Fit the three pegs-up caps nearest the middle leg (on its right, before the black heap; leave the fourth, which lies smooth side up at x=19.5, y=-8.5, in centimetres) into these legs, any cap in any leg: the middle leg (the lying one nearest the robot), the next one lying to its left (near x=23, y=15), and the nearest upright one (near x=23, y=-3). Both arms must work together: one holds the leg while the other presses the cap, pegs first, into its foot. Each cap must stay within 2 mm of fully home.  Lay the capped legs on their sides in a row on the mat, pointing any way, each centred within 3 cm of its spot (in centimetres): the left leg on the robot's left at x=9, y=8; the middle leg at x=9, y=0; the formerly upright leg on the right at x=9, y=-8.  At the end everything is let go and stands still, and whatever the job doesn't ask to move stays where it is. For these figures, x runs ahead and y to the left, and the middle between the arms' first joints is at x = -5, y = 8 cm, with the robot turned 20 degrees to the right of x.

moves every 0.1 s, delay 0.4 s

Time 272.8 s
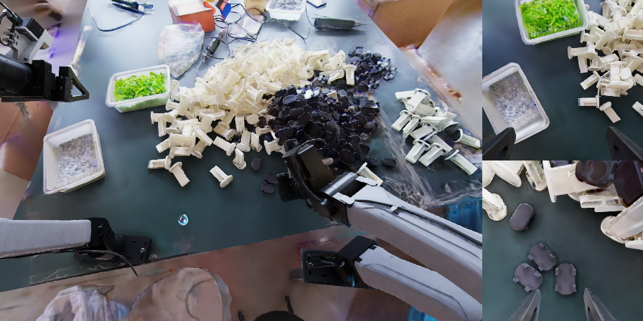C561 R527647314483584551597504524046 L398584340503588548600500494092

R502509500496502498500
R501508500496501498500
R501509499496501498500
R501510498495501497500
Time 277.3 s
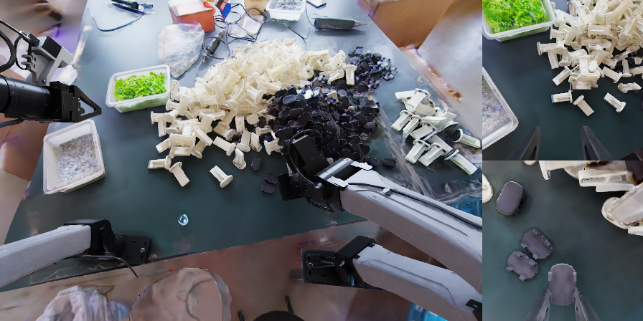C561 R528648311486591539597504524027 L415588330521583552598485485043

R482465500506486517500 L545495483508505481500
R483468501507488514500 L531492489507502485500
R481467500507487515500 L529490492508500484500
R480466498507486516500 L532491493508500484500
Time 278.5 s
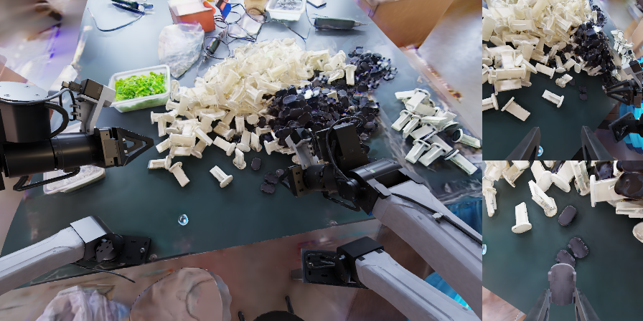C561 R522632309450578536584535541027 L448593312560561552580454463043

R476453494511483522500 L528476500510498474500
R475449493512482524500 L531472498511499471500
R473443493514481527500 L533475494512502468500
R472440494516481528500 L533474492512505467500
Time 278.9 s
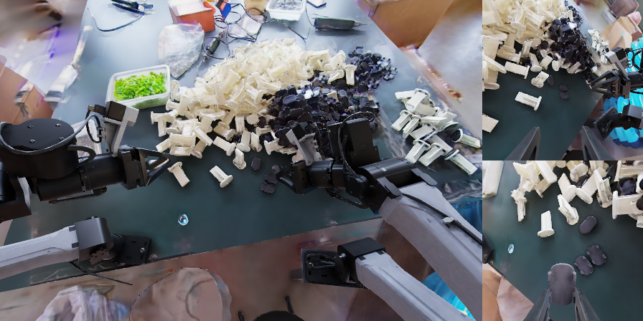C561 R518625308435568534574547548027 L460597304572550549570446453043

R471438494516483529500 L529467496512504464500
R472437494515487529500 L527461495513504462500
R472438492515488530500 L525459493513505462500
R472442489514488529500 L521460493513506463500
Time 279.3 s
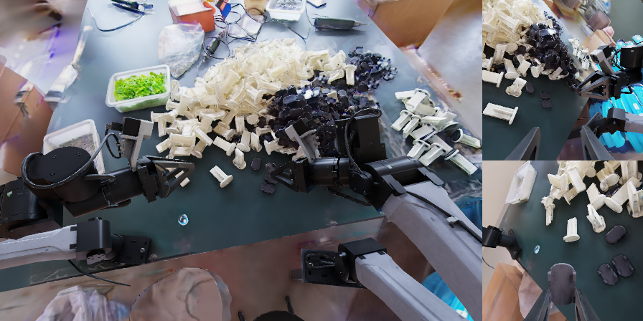C561 R514619306423557527562558553026 L469598302580535549559439447043

R478455489511489522500 L511458496511504469500
R480456490512489519500 L507455494510505471500
R482458489513489517500 L504454492510506473500
R482462487513489516500 L505463491509507477500
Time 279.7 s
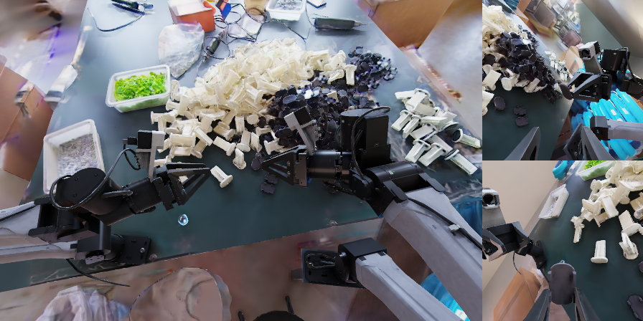C561 R506605306408532524540566563026 L479600300589508546538432438043

R486469488512490513500 L502471491508507482500
R488473489511490511500 L501475492507506485500
R489476490510490509500 L499473493506505486500
R489479488509489508500 L501479493506505488500
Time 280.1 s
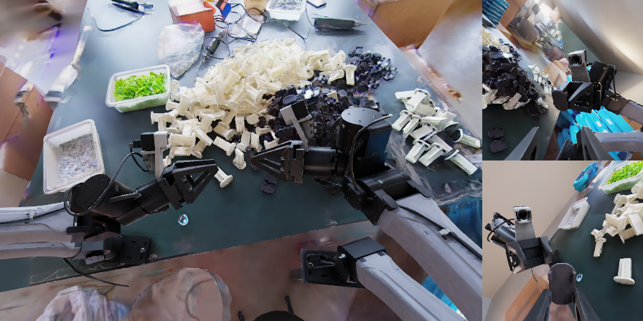C561 R501597305403517519525569568026 L484596300589489544524429433043

R490480488509489508500 L501483494505505490500
R491482488509490507500 L500485495504504491500
R492483488509491507500 L501485495504504492500
R491485487509491506500 L503484496504504493500
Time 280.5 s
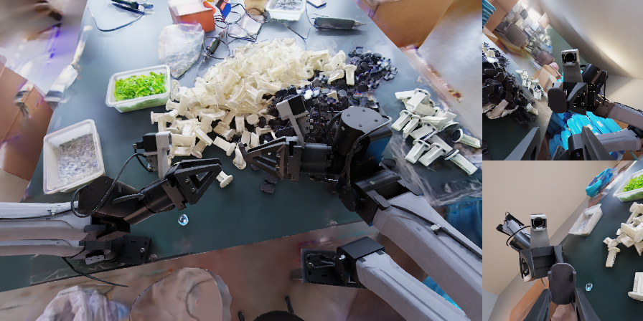C561 R497592304401508515516568571026 L486593299589480540515430430043

R493487487508492505500 L503486496503504494500
R495488488508493504500 L501485497503503494500
R498489490508494504500 L500483497503503493500
R498490490507495503500 L499483497503503494500
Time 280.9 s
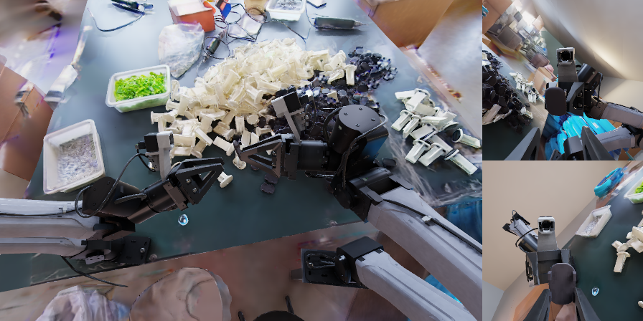C561 R495590303401504510510568573026 L487592299589475538511431429043

R498491491507495503500 L499484497503503494500
R498491491507495503500 L499484497503502494500
R499492492506496503500 L499485497502502495500
R499495494505497502500 L500489498501501496500
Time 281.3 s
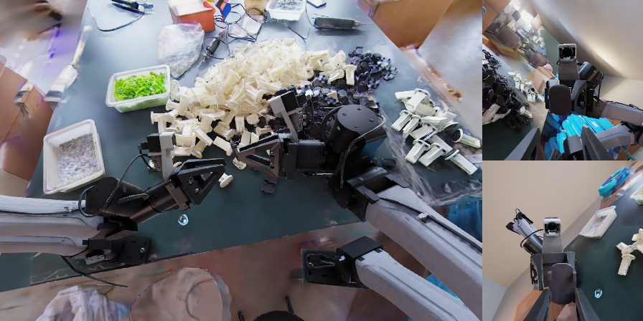C561 R494589303400502508507567574026 L488593299590475537510431428043

R500497496503498501500 L501492499
R500498498 L500495500
hold
hold
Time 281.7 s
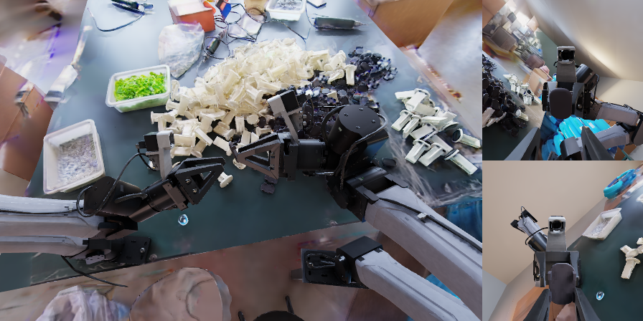C561 R494587301400500504503564577026 L488590298589472535507432427043

hold
hold
hold
hold
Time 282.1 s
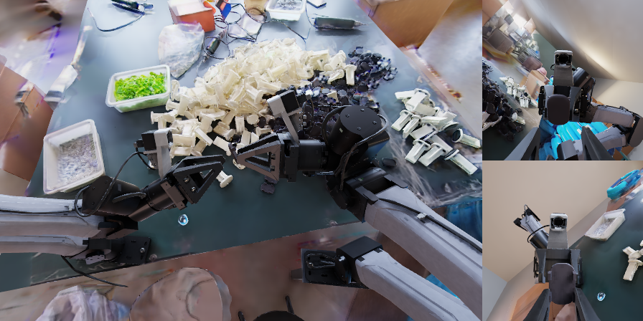C561 R493587300400499502501563578026 L488588298589469534505433426043

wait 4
R496502497499499500500
R493503495498497499500
R493504495498497499500
R493504498498498499500
R493505500497498499500
R492506501497498498500
R491506501497498498500
R491504501497497498500
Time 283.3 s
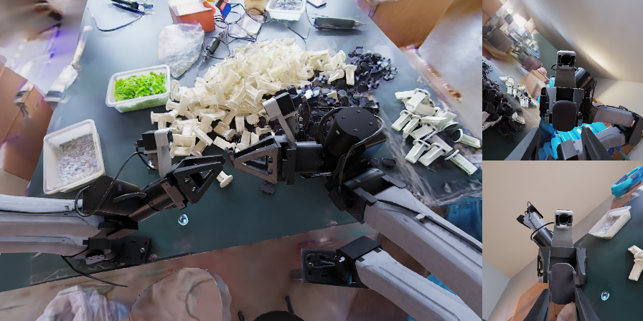C561 R492587298400499499499563578026 L488588298589469534505432427043

R492503502498498499500
R495500504
R497497504
R498496505
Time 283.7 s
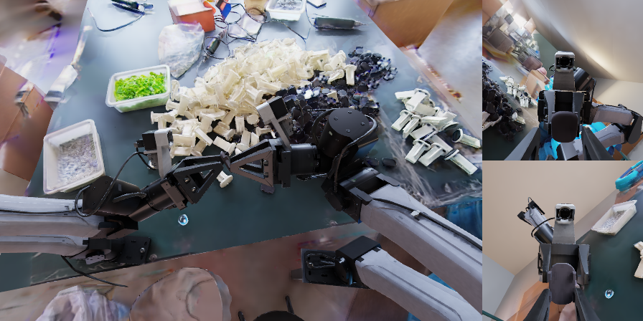C561 R490588296400500496497565576026 L488588298589469534505432427043

R498496505
R498496505
R498495504
R499495503
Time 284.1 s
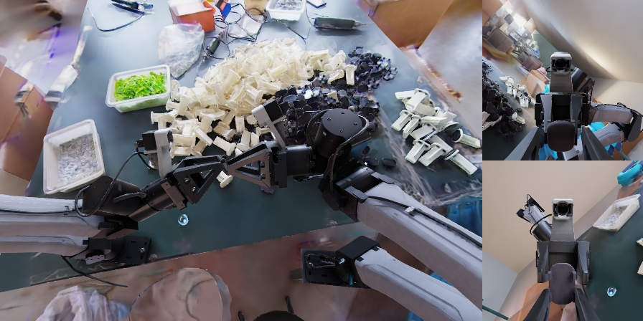C561 R489590296400501493496567574026 L488588298589469534505432427043

R499496502
R499499501
R500499501
hold
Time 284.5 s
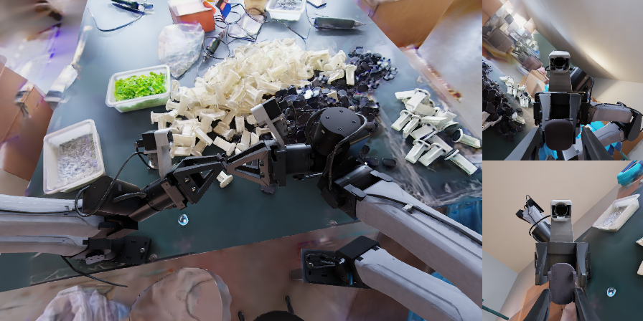C561 R488590297400502493496567574026 L488588298589469534505432427043

hold
L500500500500500501479
L500500500500500501480
L500500500500500500490
hold
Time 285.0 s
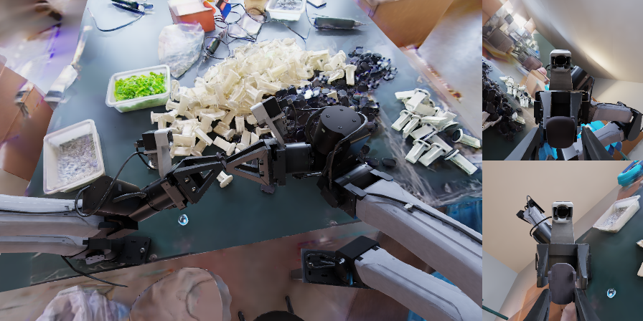C561 R488589297400501493496567575026 L488588298589469534505432427043

hold
hold
L500500500500500500506
hold
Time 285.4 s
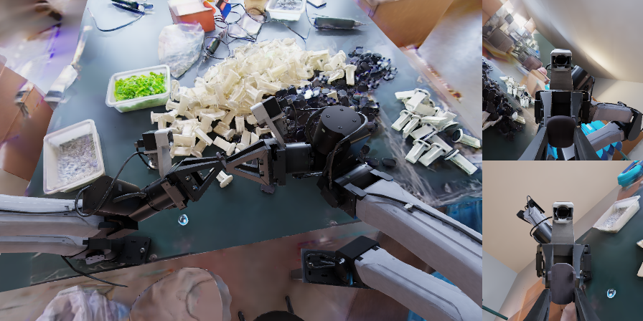C561 R488589297400501493496566575026 L488588298589469534505432427027

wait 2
R500500500500500500526
R501499500500500500526
R504499500500500500514 L498500499
R508499501 L496500498
R518500504500500495500 L494501497496499499500
R527502506500500490500 L492502496492498499500
R523515509498499484500 L492505496486496498500
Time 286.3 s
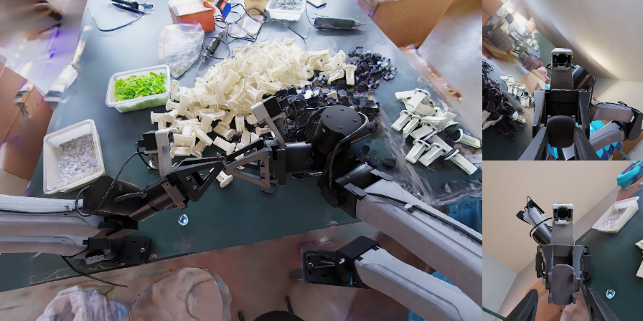C561 R488589297400501494496566575051 L488589298589470534505432427027

R514535508495498480500 L493510496481494499500
R507547503490497481500 L495514500482493500500
R500558502488498480500 L496515503481492501500
R495556504491500479500 L497514504481491500500
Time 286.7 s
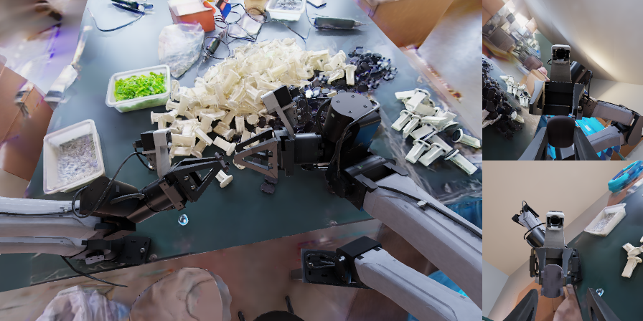C561 R493586303400505500503562578051 L487587297588470536504430429027

R494546506494501481500 L498510503482492500500
R490545507495502480500 L499505503482491498500
R488545508496503479500 L499502503481491497500
R488541507495503480500 L499501502483492497500
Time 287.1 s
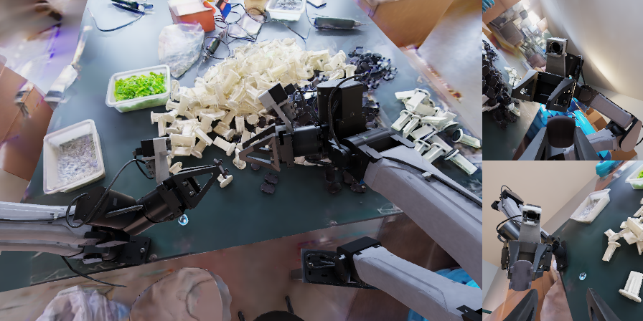C561 R494596308403522499514562577051 L487590295587476543506418443027

R488543509495504478500 L500504502481491498500
R488544510495505476500 L500505502478490498500
R492537506496503480500 L500504502483492498500
R494538505495504478500 L499507502484492498500
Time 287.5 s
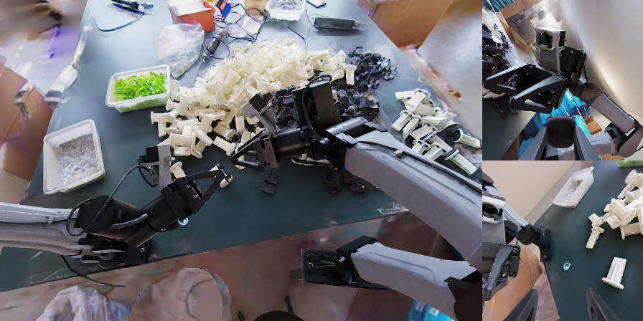C561 R490607312408539501526559577051 L488592294584484552508410458027

R494539505495505476500 L499510502484492499500
R491541504495505473500 L502509499485494499500
R493543503494506470500 L503509498487495500500
R499542502493507469500 L502512498491496501500
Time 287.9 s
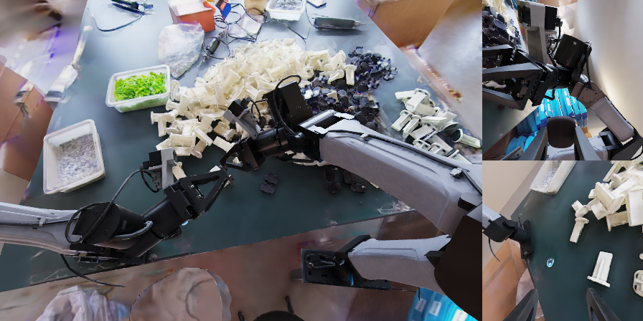C561 R484617316417556504539553576051 L489592293580492559508403476027

R503540501493509468500 L502513497493497502500
R506538498494509468500 L502511498496497502500
R509537496494509468500 L501506499498498502500
R511535495494510468500 L501504499
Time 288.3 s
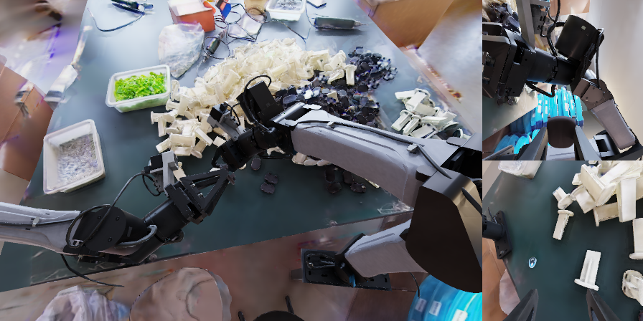C561 R478625320431572507550541576051 L490593293577498563505401490027

R514534495494510468500 L500503499
R518528492494509475500
R520526490493508476500
R520524490493507477500
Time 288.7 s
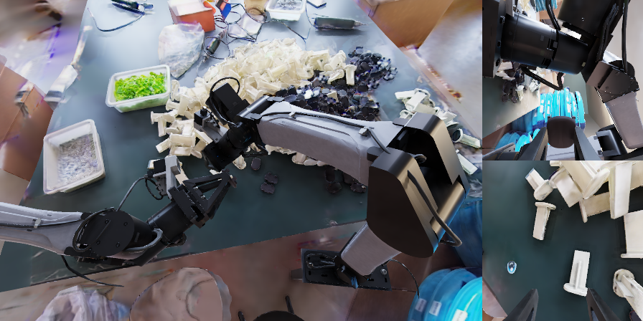C561 R474632323451586511562526574051 L490595292576501565507400494027

R516521491494506480500
R517522488493505481500
R519522487492505482500
R518520488493505483500
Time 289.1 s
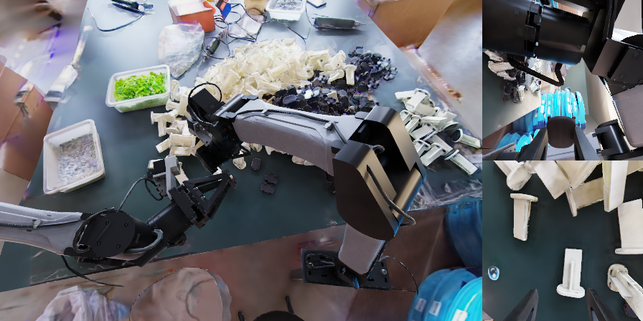C561 R473637324468594513570514571051 L490595292576502565507400495027

R517521488493504485500
R518520487492504485500
R517518487492504487500
R517516487493503489500
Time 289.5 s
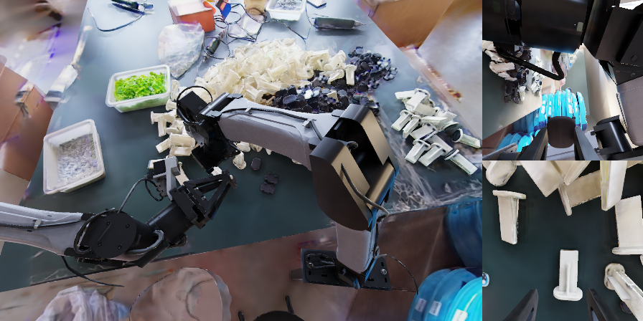C561 R472639325477596514572507569051 L490596292576502565508400494027

R518513486494503490500
R517512486494503490500
R517513486494503491500
R517512486493502491500
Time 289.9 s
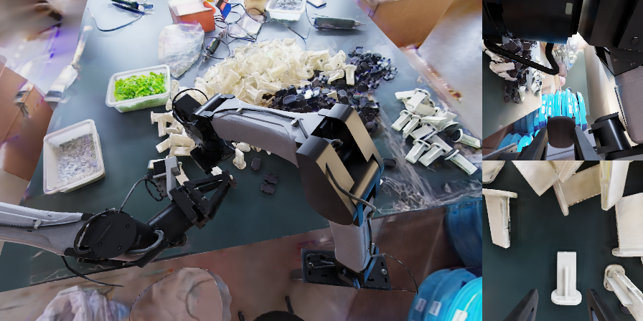C561 R472642325483598513573504568051 L490596292576502565508400494027

R515512487494502492500
R513511489495501493500
R509508492496501495500
R506505495498500497500
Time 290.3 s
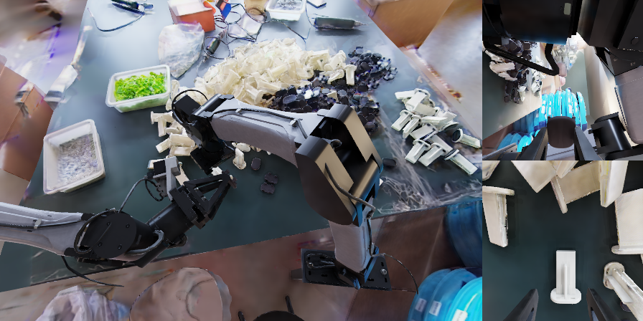C561 R473642325485598513574503567051 L490596292576502565508400494027

R504503497
R503502499
R502502499
hold
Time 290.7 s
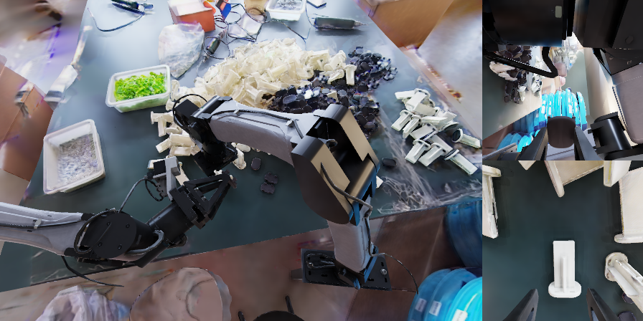C561 R476644323490599509575502566051 L490596292576502565508400494027

hold
R499498501
R499498501
R499498501
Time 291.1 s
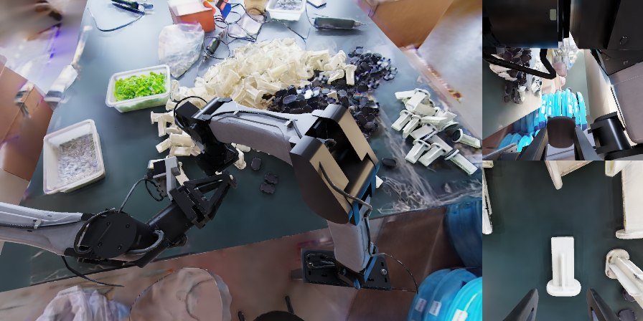C561 R477645322492599508575501566051 L490596292576502565508400494027

R499498501
R499498501
R499498501
R499498501
R499498501
R499499501
R499498501
R498505502499500499500
R498512502498499498500
R497517502497498497500
R497522503497498496500
R496516503498498497500
R495512504499498498500
R494509505499497499500
